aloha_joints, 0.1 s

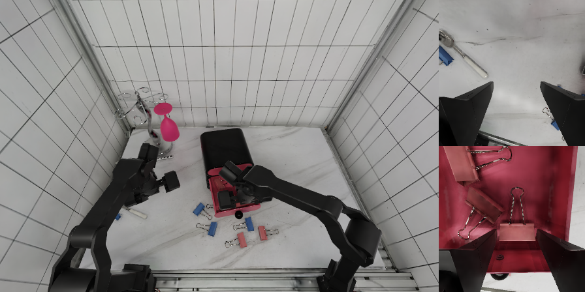R joints 49 106 84 -58 8 39, 266 -28 100, 21 3 -98, 17 -98 0, 56. L joints -4 82 65 -63 -3 -27, 279 292 136, 19 4 -98, 39 -92 4, 67. Camera -41 58 802, 64 0 -77, 0 -100 0
[-0.068, 1.435, 1.141, -1.092, -0.056, -0.474, 0.78, 0.862, 1.856, 1.466, -1.019, 0.131, 0.673, 0.65]

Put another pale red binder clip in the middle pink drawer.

[-0.068, 1.435, 1.141, -1.092, -0.056, -0.474, 0.79, 0.861, 1.848, 1.518, -1.081, 0.130, 0.668, 0.67]
